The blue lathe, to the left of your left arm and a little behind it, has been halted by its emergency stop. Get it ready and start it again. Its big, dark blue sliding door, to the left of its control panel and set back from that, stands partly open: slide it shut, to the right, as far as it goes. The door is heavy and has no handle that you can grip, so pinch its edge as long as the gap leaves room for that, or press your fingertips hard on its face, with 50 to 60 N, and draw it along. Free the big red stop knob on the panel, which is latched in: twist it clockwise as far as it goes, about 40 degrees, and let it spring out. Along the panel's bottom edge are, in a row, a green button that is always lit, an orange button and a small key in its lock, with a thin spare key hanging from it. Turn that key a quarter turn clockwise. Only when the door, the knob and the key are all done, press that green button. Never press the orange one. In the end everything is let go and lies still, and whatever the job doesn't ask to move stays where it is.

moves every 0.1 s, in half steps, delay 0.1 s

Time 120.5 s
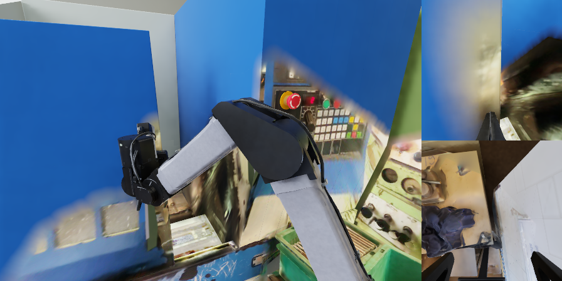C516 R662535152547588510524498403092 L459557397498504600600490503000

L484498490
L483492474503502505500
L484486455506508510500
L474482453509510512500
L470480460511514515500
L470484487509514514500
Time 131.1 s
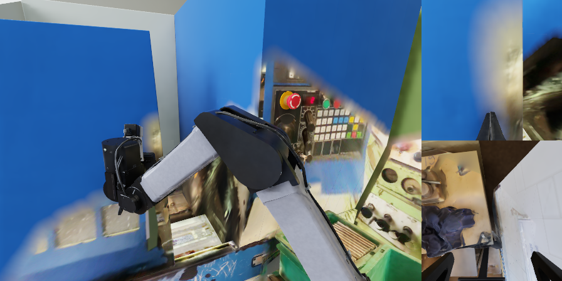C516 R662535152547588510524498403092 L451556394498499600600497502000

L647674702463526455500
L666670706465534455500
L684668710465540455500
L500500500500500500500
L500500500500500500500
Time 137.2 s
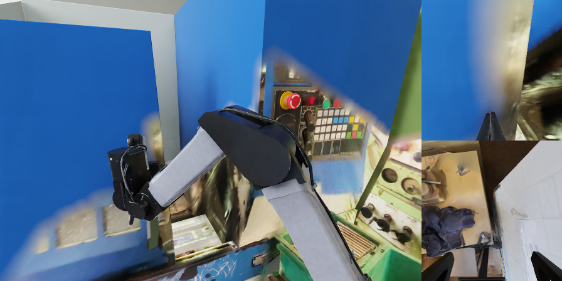C516 R662535152547588510524498403092 L454563393494505600599488507000

L494490509
L495490511
L498482502498498510500
L500476492493494515500
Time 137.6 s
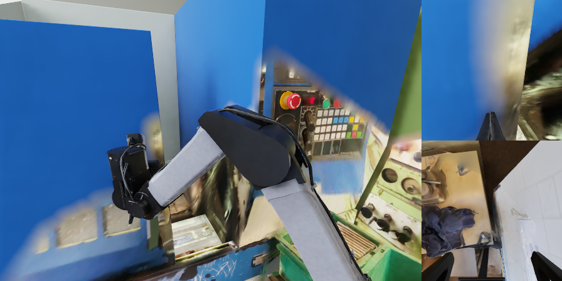C516 R662535152547588510524498403092 L454563393494505600599488507000

L502468484488492518500
L506450481485490521500
L502436492487488520500
L497430505488488518500
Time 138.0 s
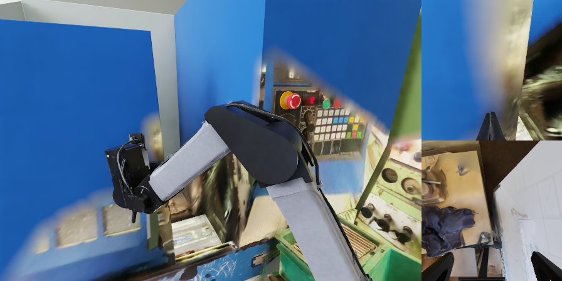C516 R662535152547588510524498403092 L454563392492512599599492509000

L488436516489488512500
L489444520488488508500
L502452519492492506500
L508460512494494507500
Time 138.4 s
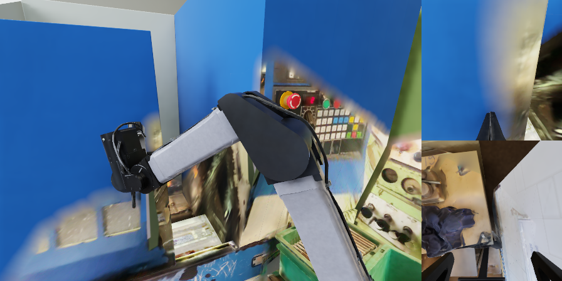C516 R662535152547588510524498403092 L451558393486518597599496515000

L511464507498496508500
L513460507500498508500
L512456509502498511500
L512454509504498511500
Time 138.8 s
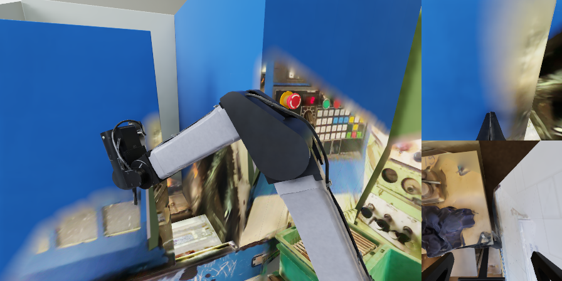C516 R662535152547588510524498403092 L450559394485521597599495516000

L510456509504500511500
L507464504504500509500
L500480500503500505500
L495492497
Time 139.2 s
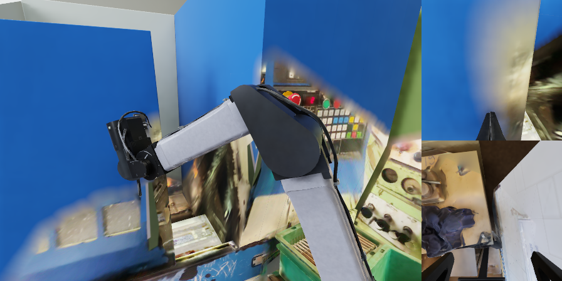C516 R662535152547588510524498403092 L452554395484520597599499517000

L495498497
L495500497
L497502497
L497502497
L497502497
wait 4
L500502502501500496500
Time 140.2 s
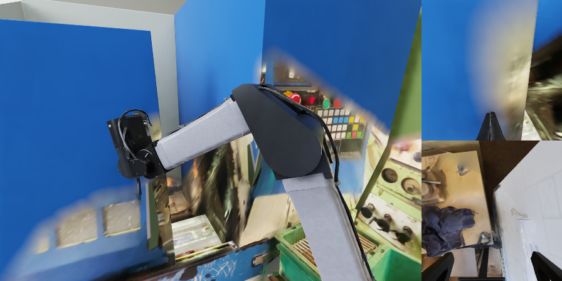C516 R662535152547588510524498403092 L452553395484519597599500517000

L504508509499502496500
L507514516499504494500
L521528534497508493500
L537544554494512488500
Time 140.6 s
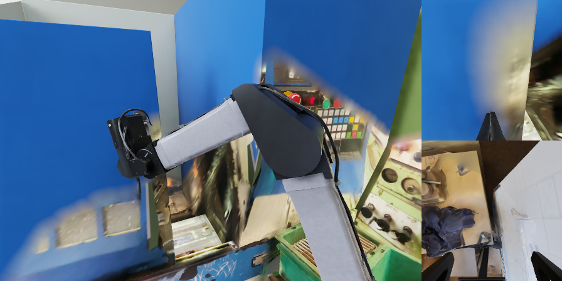C516 R662535152547588510524498403092 L452553395484519597599500517000

L545554562492514488500
L555568574491516486500
L571582592489520483500
L579592602488522483500
L580590600488522483500
L580590600488522483500
L580590598488522483500
L580590598488522483500
L580590598488522483500
L580590598488522483500
L580590598488522483500
L580590598488522483500
L580590598488522483500
L580590598488522483500
L580590598488522483500
L580590598488522483500
L580590598488522483500
L500500500500500500500
hold
L500498502
hold
L504506509499500496500
